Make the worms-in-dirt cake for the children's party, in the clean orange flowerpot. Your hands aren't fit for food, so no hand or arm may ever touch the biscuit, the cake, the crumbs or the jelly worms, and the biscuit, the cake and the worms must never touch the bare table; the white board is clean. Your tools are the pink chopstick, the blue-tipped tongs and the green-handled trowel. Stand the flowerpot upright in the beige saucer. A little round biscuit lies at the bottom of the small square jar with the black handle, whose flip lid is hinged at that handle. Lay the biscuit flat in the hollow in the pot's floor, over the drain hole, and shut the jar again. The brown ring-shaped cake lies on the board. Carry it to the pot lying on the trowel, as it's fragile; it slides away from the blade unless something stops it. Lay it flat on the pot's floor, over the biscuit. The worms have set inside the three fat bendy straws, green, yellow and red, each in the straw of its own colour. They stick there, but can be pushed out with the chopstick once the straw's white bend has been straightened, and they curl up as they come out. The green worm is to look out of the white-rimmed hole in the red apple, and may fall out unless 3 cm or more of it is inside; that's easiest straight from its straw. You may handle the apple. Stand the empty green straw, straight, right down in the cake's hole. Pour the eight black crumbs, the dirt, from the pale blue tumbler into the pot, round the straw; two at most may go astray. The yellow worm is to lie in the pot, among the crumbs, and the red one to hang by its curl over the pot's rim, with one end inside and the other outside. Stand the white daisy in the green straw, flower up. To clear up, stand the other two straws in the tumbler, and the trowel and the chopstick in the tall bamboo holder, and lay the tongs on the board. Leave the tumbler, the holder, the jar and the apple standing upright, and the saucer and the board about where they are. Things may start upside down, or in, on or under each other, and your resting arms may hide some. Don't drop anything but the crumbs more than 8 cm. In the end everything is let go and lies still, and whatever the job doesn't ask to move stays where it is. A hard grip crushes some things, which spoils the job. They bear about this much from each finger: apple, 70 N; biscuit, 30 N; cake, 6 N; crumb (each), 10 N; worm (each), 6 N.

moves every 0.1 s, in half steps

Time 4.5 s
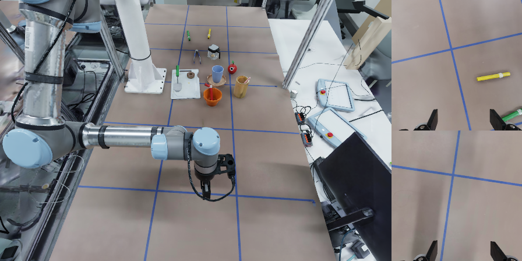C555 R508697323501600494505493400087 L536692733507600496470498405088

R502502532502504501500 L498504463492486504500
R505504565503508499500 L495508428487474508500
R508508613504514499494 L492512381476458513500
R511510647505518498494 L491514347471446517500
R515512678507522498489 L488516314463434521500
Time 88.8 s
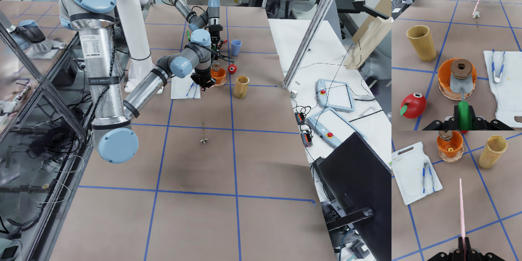C555 R512685448507598516591500458007 L537715564503582443400500494021

L529498495
L514498496
L507498498
hold
hold
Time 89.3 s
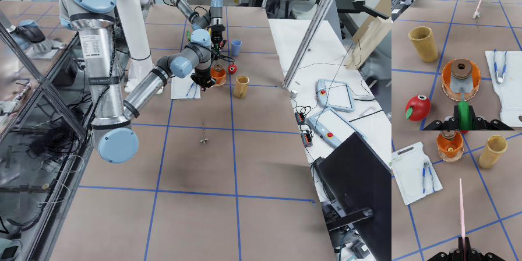C555 R512685448507598516591500458007 L540715564502582443400500496021

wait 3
L498508489506500500490
L498516476513500500490
L498518470523500501490
L495516465529502502490
L496508467535502502490
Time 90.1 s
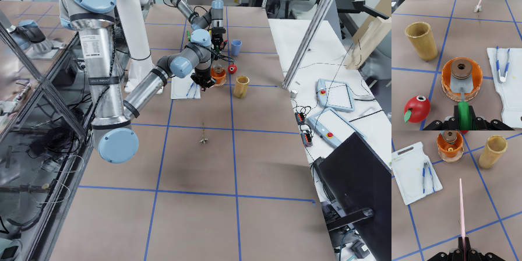C555 R512685448507598516591500458007 L540717561502586449400500496021

L495502471538502500490
L496498475538500500490
L495494477538500500490
L496492480538500500490
L496490480540500501490
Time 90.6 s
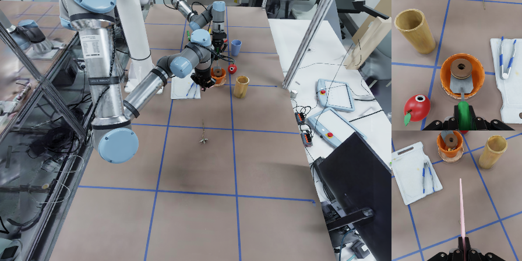C555 R512685448507598516591500458007 L540717557502594467400501496021

L496492480540500501490
L496492480540500501490
L496492480540500501490
L496494482539502503490
L496496482539502503490
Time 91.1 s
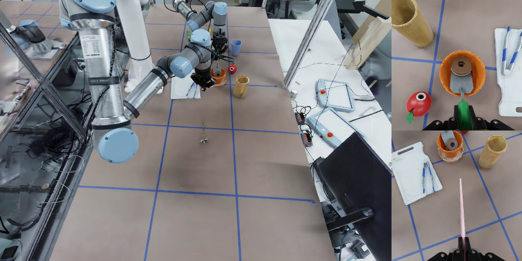C555 R512685448507598516591500458007 L540715554501599487400501496021

L496500482539500503490
L496498482540500501490
L496496480540500501490
L496492480540500501490
L496490480540500501490
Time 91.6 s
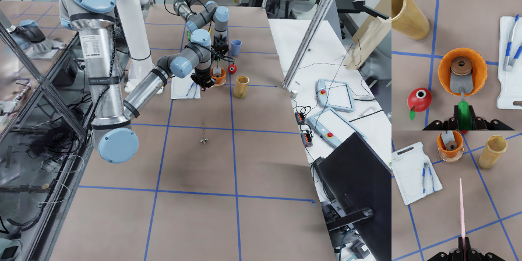C555 R512685448507598516591500458007 L540715551501600507400501496021

L496486482538500500490
L497484484538500500490
L497484484538500500490
L496482486540502501490
L497484484540502501490
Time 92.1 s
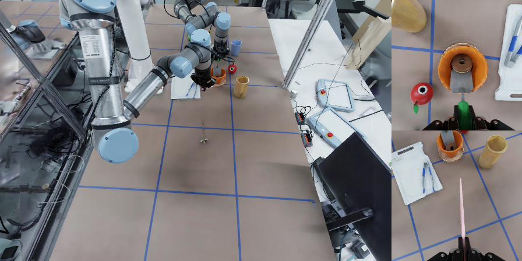C555 R512685448507598516591500458007 L540713549500596527400501497021

L497484484539502503490
L496484482539500503490
L496484480540500501490
L495484477540500501490
L496482475542500502490
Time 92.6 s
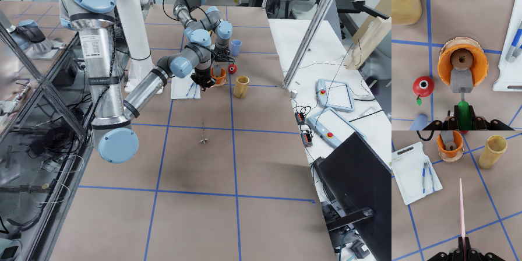C555 R512685448507598516591500458007 L540711546500589546400501497021

L497472484534500501490
L496462492527500501490
L496446501516500501490
L496434507510500501490
L497412509
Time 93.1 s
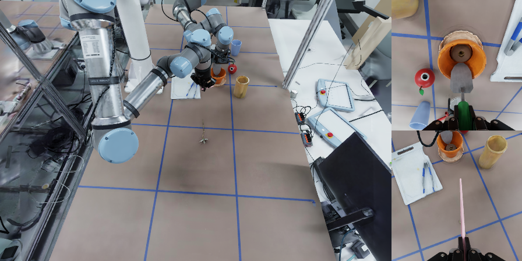C555 R512685448507598516591500458007 L540705545499582557400501497021

L499388510
L501384509
L500388506
L499418504
L499444502
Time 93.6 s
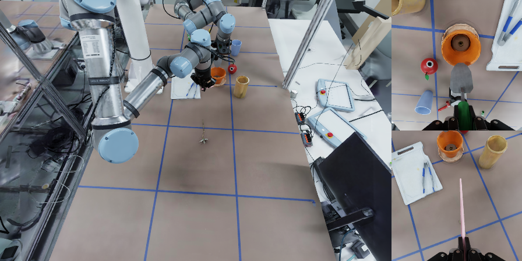C555 R512685448507598516591500458007 L540689546499582558400501497021

L499468502
L500484500
L500492500
hold
hold
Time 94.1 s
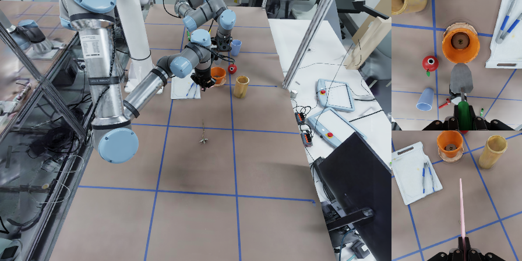C555 R512685448507598516591500458007 L540686547499582558400501497021

L498506499
L500506500
L500506500
L500506500
L497506501
L497504501
L497504501
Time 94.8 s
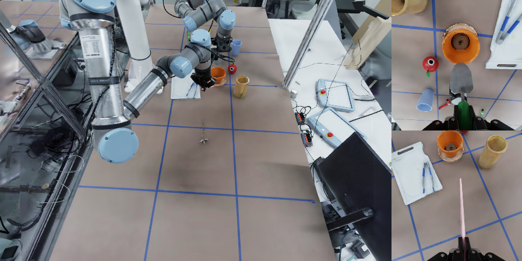C555 R512685448507598516591500458007 L540686546499582557400501497021

hold
hold
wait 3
L512490489501514498490
L523482476501528498490
L541470455501552498490
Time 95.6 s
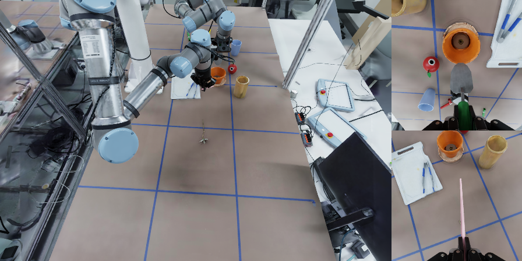C555 R512685448507598516591500458007 L541686546502581558400501502021

L554458434501570498490
L565450421501584498490
L570446412503594497490
L575446405501598496490
L579448400501600496490
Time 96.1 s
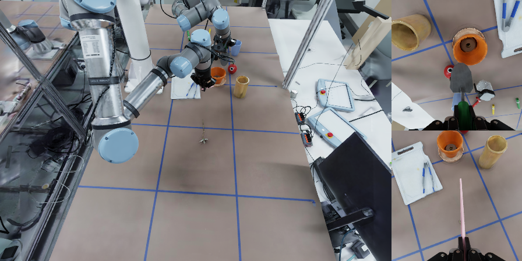C555 R512685448507598516591500458007 L551680536527581553410502543021

L581458394501600496490
L584468391501600496490
L586482390503602497490
L588492391504602495490
L589498389504600495490
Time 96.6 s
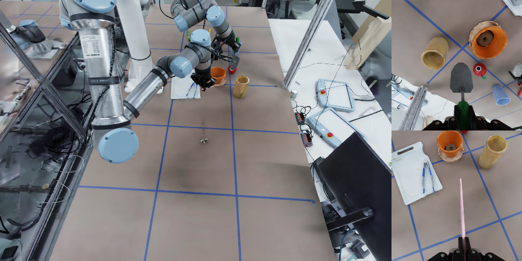C555 R512685448507598516591500458007 L563676519551580532444502583021

L589502389504600495490
L581504399503590497490
L575502411501580496490
L553500438501556496490
L534498461501536498490
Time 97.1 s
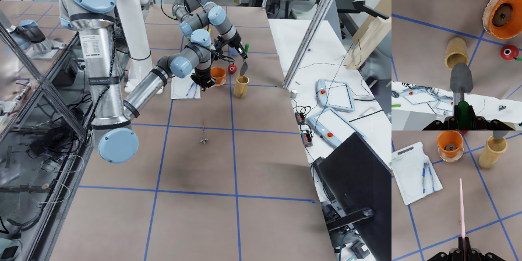C555 R512685448507598516591500458007 L574677505561579508484502599021

L520498479501520498490
L511498491500510500490
L508498496
L504498499
L504498499
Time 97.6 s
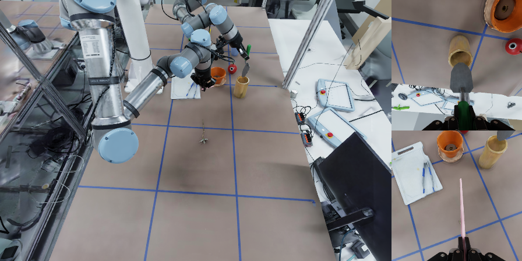C555 R512685448507598516591500458007 L576677503562579504491501600021

hold
hold
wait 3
L494516498
L490534499
L490564499
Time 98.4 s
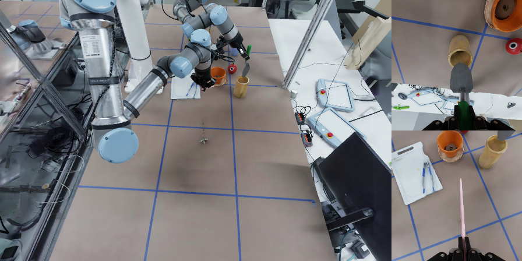C555 R512685448507598516591500458007 L576678503562579504491502600021

L488592498501500503490
L492614499
L492626497
L494630498
L496628499
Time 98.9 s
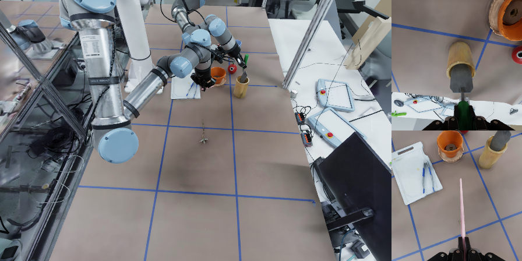C555 R512685448507598516591500458007 L576694503561579505491501600021

L496614501
L496600501
L496582501
L496568501
L497548501
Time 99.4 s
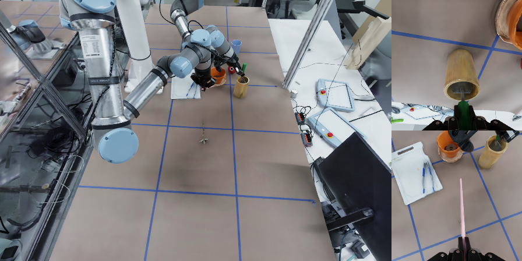C555 R512685448507598516591500458007 L576707503561579505491501600021

L497532501
L497520501
L496512499
L496508499
L496506499
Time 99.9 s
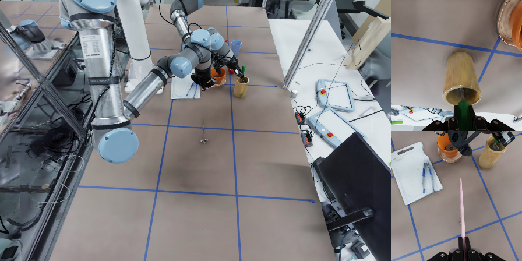C555 R512685448507598516591500458007 L575711503561579505491501600021

hold
hold
hold
hold
hold
L502498501500500500530
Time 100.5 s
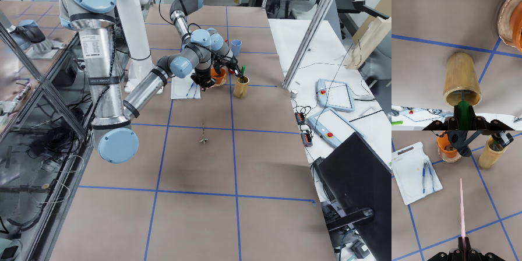C555 R512685448507598516591500458007 L575711503561579505491501600021

L502498501500500500530
L502498501500500500530
L502498501500500500530
L502498501500500500521
hold
